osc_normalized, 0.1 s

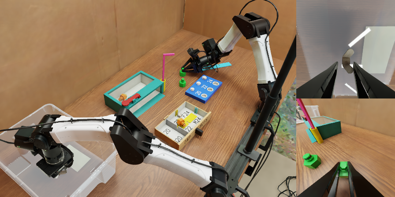R 459 -314 38, 65 65 -38, 70 -71 -2, 18. L 483 491 32, 15 1 -99, 3 -100 0, 36. Camera -44 666 779, 46 -60 -66, -79 -61 0

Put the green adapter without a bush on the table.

[0.000, 0.000, 0.002, 0.009, -0.007, -0.003, 0.11, 0.000, 0.000, 0.000, 0.000, 0.000, 0.000, 0.21]
